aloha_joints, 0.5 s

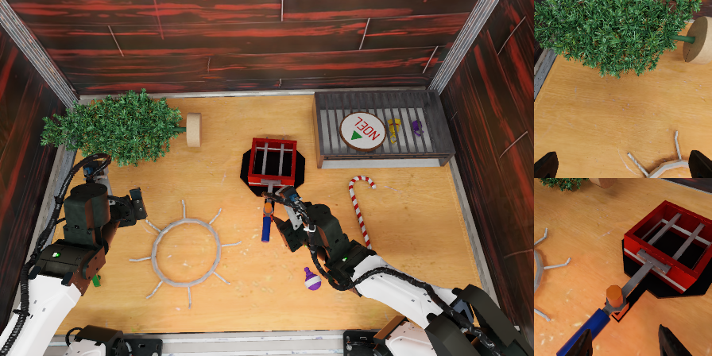R joints 42 77 28 16 1 1, 298 -82 115, 68 49 -55, 59 -81 0, 50. L joints -10 57 42 -24 -16 -12, 315 291 205, 79 14 -60, 16 -99 -2, 91. Camera -20 -46 924, 46 0 -89, -2 -100 -2
[-0.169, 0.986, 0.735, -0.416, -0.278, -0.209, 1.00, 0.727, 1.352, 0.497, 0.279, 0.018, 0.011, 0.55]

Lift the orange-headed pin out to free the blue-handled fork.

[-0.171, 0.978, 0.757, -0.423, -0.274, -0.213, 1.00, 0.741, 1.363, 0.528, 0.266, 0.010, 0.000, 0.55]
